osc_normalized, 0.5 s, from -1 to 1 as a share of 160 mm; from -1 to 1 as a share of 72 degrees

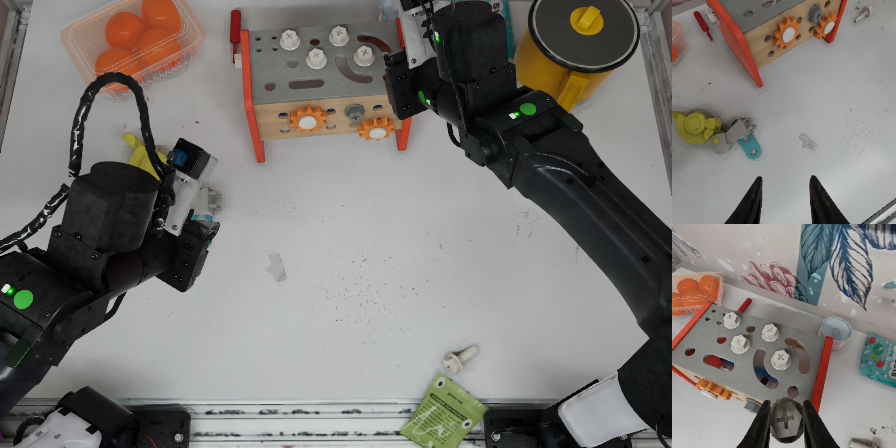R 453 -77 247, 74 36 -57, 44 -90 -1, 22. L 239 165 228, 54 -33 -78, -51 -86 1, 32. Camera 12 10 876, 33 -1 -94, 0 -100 1

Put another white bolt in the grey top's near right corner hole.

[0.135, 0.014, -0.092, 0.004, 0.004, 0.002, 1.00, 0.000, 0.000, 0.000, 0.000, 0.000, 0.000, 0.31]
